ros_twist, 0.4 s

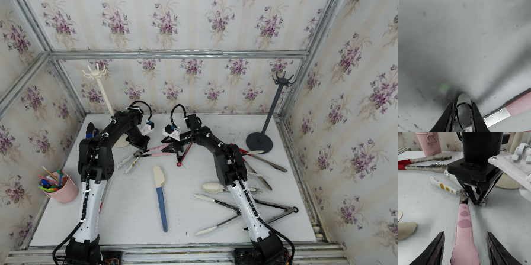R 484 88 58, -12 93 -34, 99 12 -1, 50. L 503 199 16, 8 -12 -99, -50 -87 7, 21. Camera -136 -58 891, 65 -2 -76, -2 -100 2

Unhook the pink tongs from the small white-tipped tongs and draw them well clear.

right_twist: {linear: {x: 0.000, y: 0.000, z: -0.002}, angular: {x: -0.01, y: -0.01, z: 0.01}}
right_gripper: {position: 0.050}
left_twist: {linear: {x: 0.000, y: 0.000, z: 0.000}, angular: {x: 0.00, y: 0.00, z: 0.00}}
left_gripper: {position: 0.000}
